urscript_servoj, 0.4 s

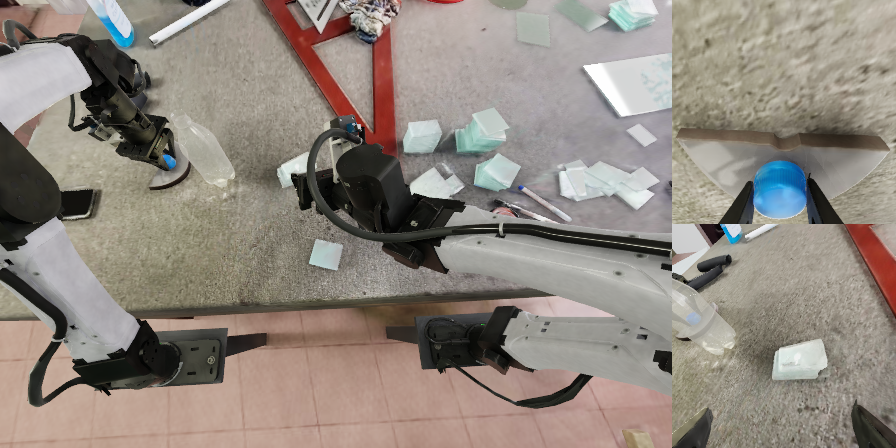R joints 49 87 43 14 13 27, 313 0 135, 73 50 -47, 40 -87 -30, 91. L joints 7 127 103 -66 1 -70, 422 350 35, 0 0 -100, 98 -22 0, 32. Camera 45 -8 557, 36 -4 -93, -5 -100 2
servoj([0.8474, 1.5112, 0.7469, 0.2515, 0.2268, 0.4671]) # right
rq_move(1) # right
servoj([0.1266, 2.2183, 1.7908, -1.1547, 0.0111, -1.2251]) # left
rq_move(167) # left

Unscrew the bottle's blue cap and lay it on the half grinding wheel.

servoj([0.7453, 1.3152, 0.7348, -0.0968, 0.2176, 0.6271]) # right
servoj([0.1157, 2.2143, 1.7639, -1.1427, 0.0079, -1.2220]) # left
rq_move(255) # left
